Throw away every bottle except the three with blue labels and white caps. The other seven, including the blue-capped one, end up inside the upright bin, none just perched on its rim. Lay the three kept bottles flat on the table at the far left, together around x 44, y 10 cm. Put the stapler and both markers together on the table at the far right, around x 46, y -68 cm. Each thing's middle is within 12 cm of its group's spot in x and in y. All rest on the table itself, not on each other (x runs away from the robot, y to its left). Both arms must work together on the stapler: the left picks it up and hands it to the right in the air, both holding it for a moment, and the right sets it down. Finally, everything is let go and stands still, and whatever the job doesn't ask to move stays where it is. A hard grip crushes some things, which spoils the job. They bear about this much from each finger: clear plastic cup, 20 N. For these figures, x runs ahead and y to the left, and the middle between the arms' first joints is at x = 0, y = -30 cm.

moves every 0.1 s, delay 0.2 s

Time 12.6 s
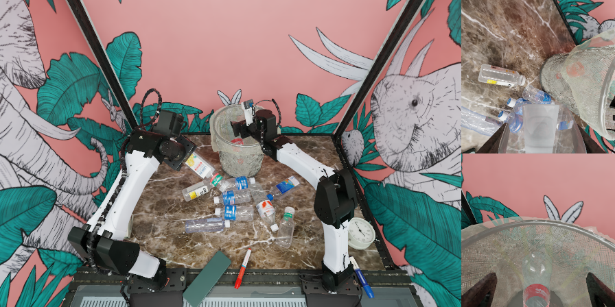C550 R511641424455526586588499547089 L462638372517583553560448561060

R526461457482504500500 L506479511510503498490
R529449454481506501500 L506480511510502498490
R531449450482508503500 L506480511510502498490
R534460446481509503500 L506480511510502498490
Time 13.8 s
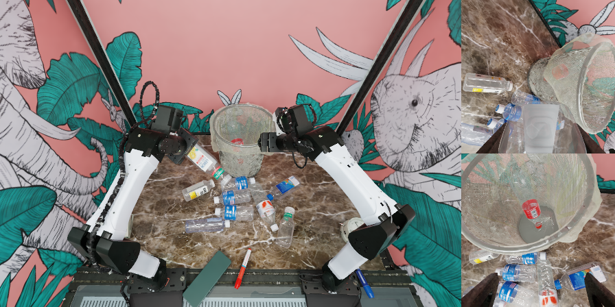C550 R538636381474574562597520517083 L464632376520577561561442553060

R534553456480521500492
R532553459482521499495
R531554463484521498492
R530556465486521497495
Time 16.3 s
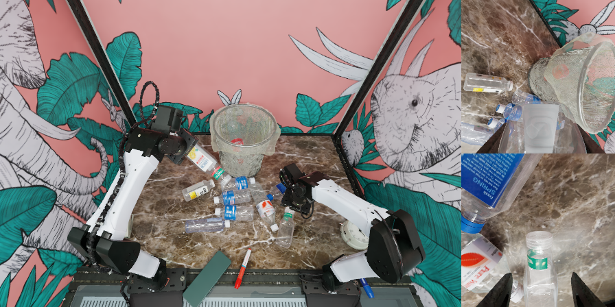C550 R564691345507598516592500460057 L464632375520577561562442553060

R498504506502496501500 L504492505504502500508
R496511512503492501500 L509484511507504500500
R496524518504494502500 L517467522514508500500
R495535523505497502500 L525456532520511501500
R497542518503498502500 L534447543525513502500
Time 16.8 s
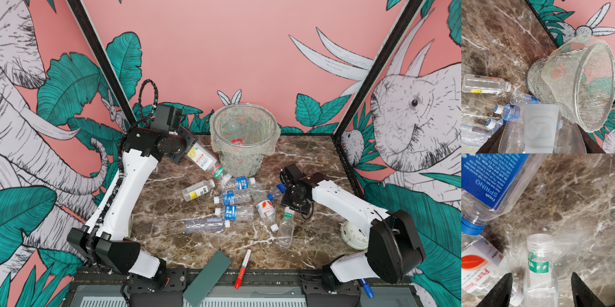C550 R564693346506598518592501462057 L464629376521575563562440551060

R497541514501498501500 L538442549528514503500
R498530509500498501500 L540437554531514503500
R498523507499499501500 L539435555534513504500
R499515502498499500495 L541435556538513506500
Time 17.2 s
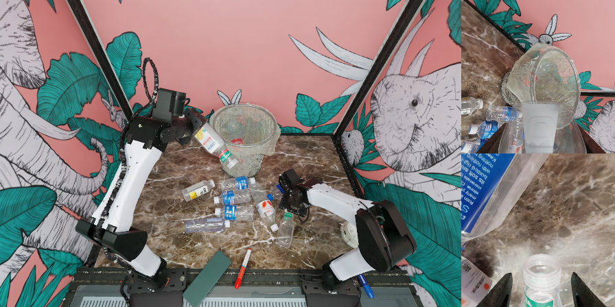C550 R565705349506598519593501462057 L474612387529558576567431527060

R500511497497499500495 L544435557541512508500
R500507496497498500495 L548445556543512512500
R500506496497499500495 L550453553544510516500
R499505498497499500495 L553473547544509522500
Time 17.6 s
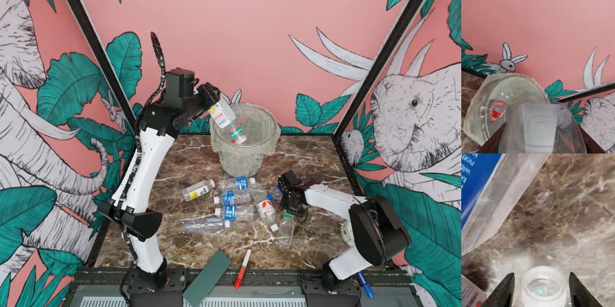C550 R565708350506598519593501462052 L486594403538532587572430494060

R499505498497499500495 L556483542546508526500
R499505498497499500495 L559503534544507530500
R499505498497499500495 L561519530541506533500
R499504498497499500495 L557536524534505530500
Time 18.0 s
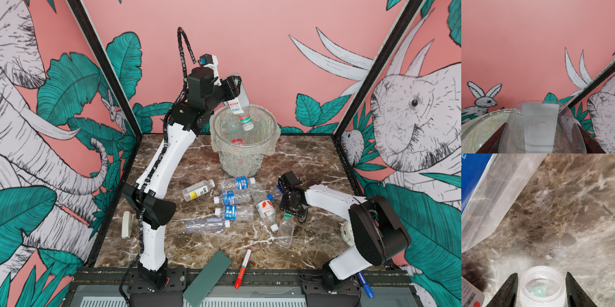C550 R565708350507598518593501462045 L503590416546509588581454462060

R499503499498499500495 L552543519530504526500
R498501500499499501495 L538545512521503516500
R498500500499499501495 L527542509515502509500
R498499500500499501495 L515533506510501503500
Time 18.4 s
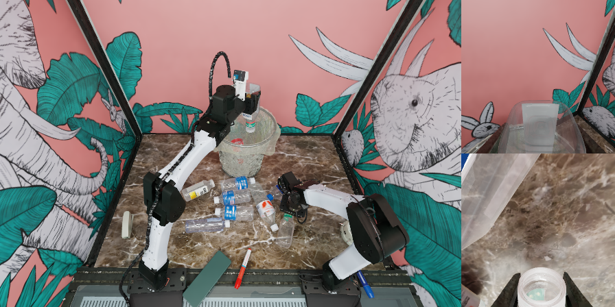C550 R566710349507598517593500463040 L521606422553502585584491447060

R499499500500500500508 L508528505506500499500
L505520504503499499514
L504515503501499499500
R501489496498500499500 L504507502502499499518
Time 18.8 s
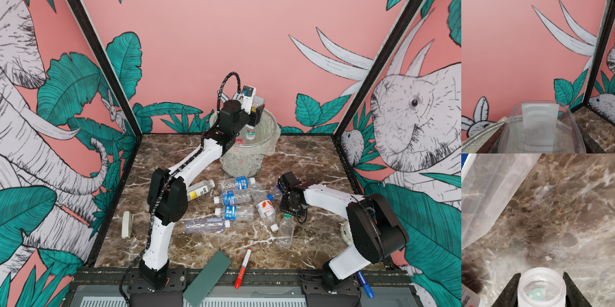C550 R565710349507598516593500463040 L526619423555502584584500445063

R504479491496500498500 L504508502501500499510
R503457490496498499500 L499507496502500500506
R502439490498497499500 L494505490
R494421501505494503500 L474507484500497509500
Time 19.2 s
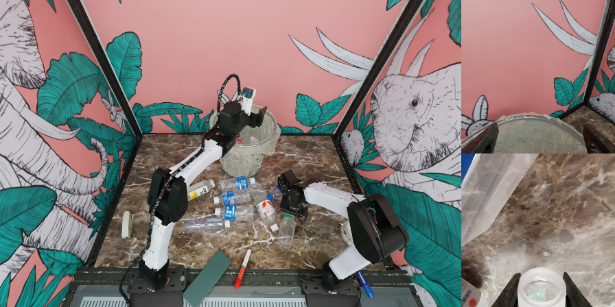C550 R566707348508599513593498463040 L526620423555502584584500445083

R489415510510491505500 L454496478501495515500
R483416518515489507500 L432487477500493523500
R478419523518487508500 L415489482498491529500
R475419527521486508500 L409500488494490532500
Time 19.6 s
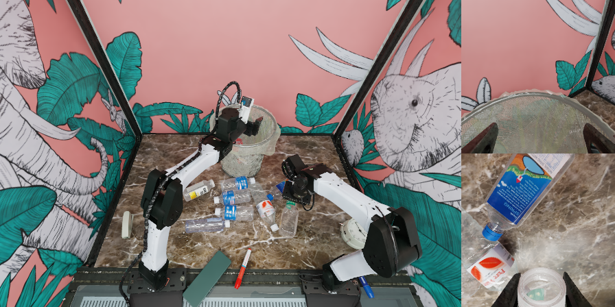C550 R563683354502597522594505468040 L520628419553513584584506446083

R473417530523485508500 L412517489490491534500
R474419530524486508500 L417529490486492534500
R475424529523487507500 L418530490484493534500
R478439525519490506500 L423525492487494531500
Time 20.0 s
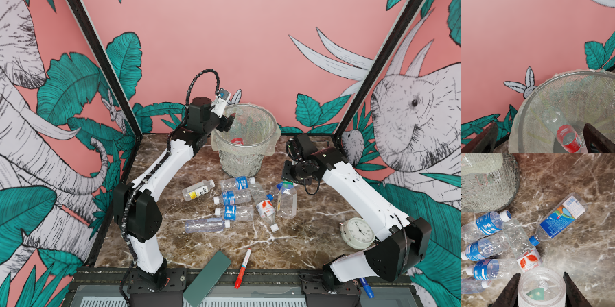C550 R555657364490590543597519482040 L491621416538527588585528455083

R480450522516491505500 L427518493491496529500
R484464516513494503500 L441517496494498524500
R487470513511496503500 L452515499496498519500
R490479509508497503500 L466512500497499514500
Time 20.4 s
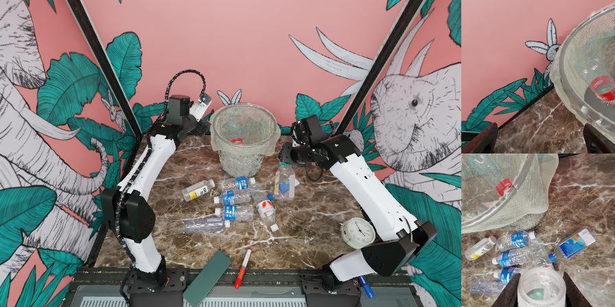C550 R550639372480580557596527495040 L467630415521548585577546455083

R494484508507499503500 L475511501498499510500
R495488506505499502500 L485508501499498505500
R496489505505500502500 L491505502
R496488505505500502500 L495504502
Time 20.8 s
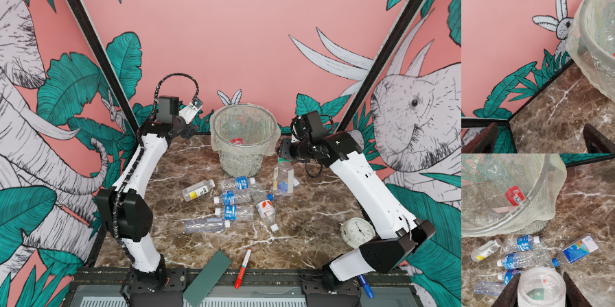C550 R548636373478578559596528498040 L456633415513553584571554455083

R496488505505500502500 L495504502
R496489505505500502500 L495504502
R497491504505500502500 L496504502
R498493504504500502500 L496504502
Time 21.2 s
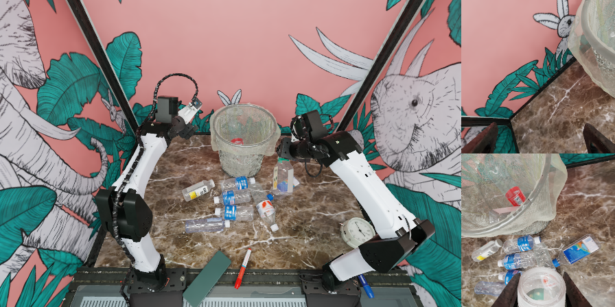C550 R547635374478577559596528499040 L455634415513553584571554455083

R499495503503500501500 L495504502
R500497501 L496504502
L497504502
L498503501
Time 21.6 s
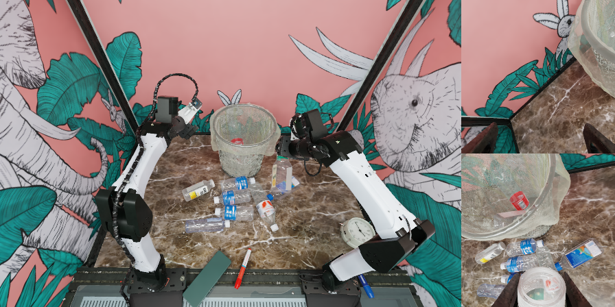C550 R546633375477575562596530500040 L455634415512553584571554455083

R501500499 L499503501
R501500498 L500502501
R501500498
R502500498 L500499502
